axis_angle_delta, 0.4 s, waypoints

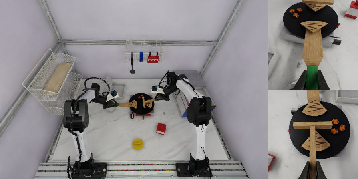R 430 -118 127, -6 63 -77, 100 6 -2, 11. L 406 178 91, 9 -80 -59, -99 -15 5, 17. Camera -126 54 890, 65 -1 -76, 0 -100 1

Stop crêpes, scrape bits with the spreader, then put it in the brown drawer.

right position: -0.1 0.0 0.6; rotation: 0.23 -0.97 -0.12 1.0; gripper: 0.0
left position: 3.0 0.4 4.7; rotation: -0.25 -0.22 0.94 20.7; gripper: 0.0
